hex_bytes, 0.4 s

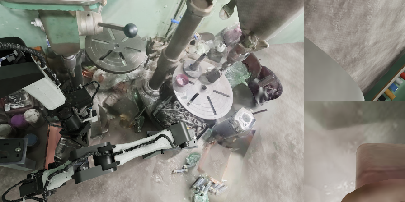R -166 1008 68, -4 93 36, -17 -36 92, 4. L -55 758 142, 48 69 -55, 76 -64 -14, 7. Camera 1100, 25 88 41, 96 -27 0

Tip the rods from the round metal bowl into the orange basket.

8137FA7E180F801804FFF79E7BB76B6F87CC854FFF
